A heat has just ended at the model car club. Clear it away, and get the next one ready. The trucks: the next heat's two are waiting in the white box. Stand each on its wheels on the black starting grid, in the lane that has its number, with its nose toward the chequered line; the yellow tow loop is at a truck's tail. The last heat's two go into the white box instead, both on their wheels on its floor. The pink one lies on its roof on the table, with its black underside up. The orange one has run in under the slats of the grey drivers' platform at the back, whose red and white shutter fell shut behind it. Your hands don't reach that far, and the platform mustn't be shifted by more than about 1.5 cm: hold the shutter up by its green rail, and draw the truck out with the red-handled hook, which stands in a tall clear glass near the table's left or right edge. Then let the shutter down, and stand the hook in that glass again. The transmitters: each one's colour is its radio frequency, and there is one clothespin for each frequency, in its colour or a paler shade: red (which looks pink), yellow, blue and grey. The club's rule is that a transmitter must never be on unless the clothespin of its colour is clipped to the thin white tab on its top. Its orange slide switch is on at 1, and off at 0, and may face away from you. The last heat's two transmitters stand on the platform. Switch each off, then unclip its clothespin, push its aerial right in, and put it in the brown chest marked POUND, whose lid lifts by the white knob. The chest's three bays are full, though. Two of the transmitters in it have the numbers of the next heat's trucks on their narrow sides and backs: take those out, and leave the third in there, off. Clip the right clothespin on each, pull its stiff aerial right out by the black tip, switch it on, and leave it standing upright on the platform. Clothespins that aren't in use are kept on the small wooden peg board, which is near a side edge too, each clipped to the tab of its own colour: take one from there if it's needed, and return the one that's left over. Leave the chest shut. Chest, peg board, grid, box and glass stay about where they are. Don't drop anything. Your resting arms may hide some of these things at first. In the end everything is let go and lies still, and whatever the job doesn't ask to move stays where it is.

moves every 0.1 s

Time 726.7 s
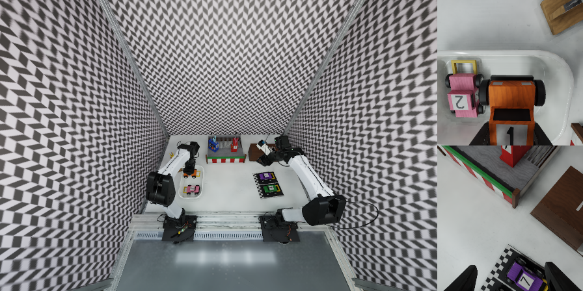C551 R568671365463583542576501565063 L448694352483599500501501600038

L500495500
L500496501
L501498502
L501499502
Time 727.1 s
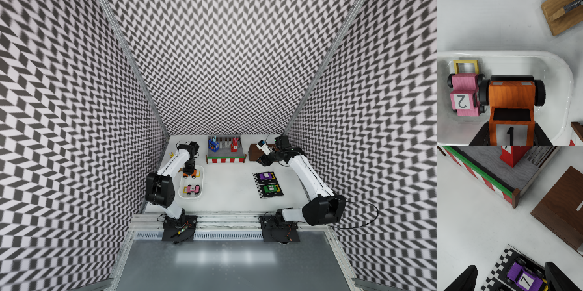C551 R568671365463583542576501565063 L448693351483599500501500600038

L501499502
L501499502
hold
hold
hold
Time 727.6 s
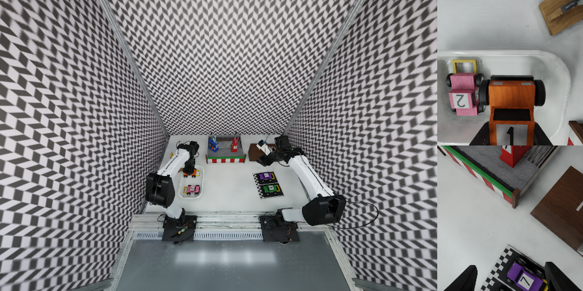C551 R568671365463583542576501565063 L448692352483599501501499600038

hold
L500509501
L500517502
L501531503
L500543503
L500546505499501501490
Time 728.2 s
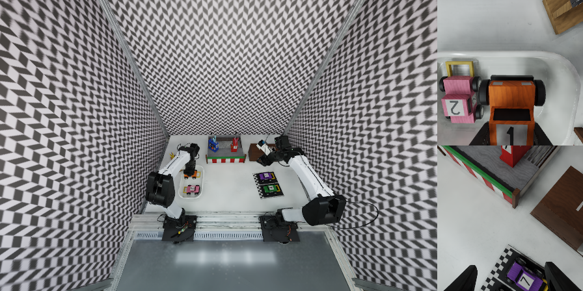C551 R568671365463583542576501565063 L448699351483599501501500600038

L501544507
L501537508
L501532506
L500527504
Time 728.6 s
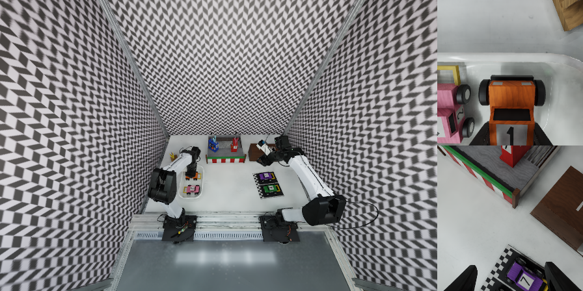C551 R568671365463583542576501565063 L448708353483599501501499600038

L500526502
L499524500
L499523499
L499519498
